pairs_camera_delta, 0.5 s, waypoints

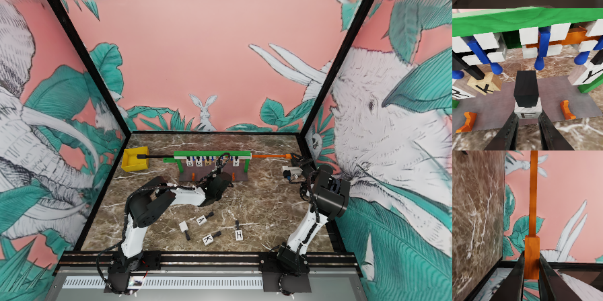R 336 28 933, -47 -69 56, 2 -64 -77, 18. L -40 113 954, 4 -42 90, 99 10 1, 29. Camera 897, 1 -63 -78

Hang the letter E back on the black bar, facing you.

R: position x=+0 y=+0 z=+0 rotation rx=+0.0 ry=+0.1 rz=+0.1 grip=-3 | L: position x=-6 y=-9 z=-3 rotation rx=+2.2 ry=-1.6 rz=-2.1 grip=-29
